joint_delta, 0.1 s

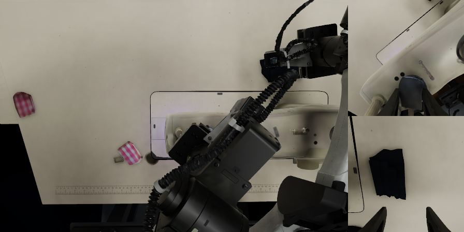R joints -18 138 130 -73 -3 -117, 484 -307 94, 17 0 -99, 97 17 16, 55. L joints -38 104 112 -85 0 1, 296 -65 243, 18 -15 -97, -62 -78 0, 32. Camera 371 4 741, -6 -2 -100, 0 -100 2

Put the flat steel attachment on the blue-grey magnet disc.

R500500500500500500501 L497498507498497497495
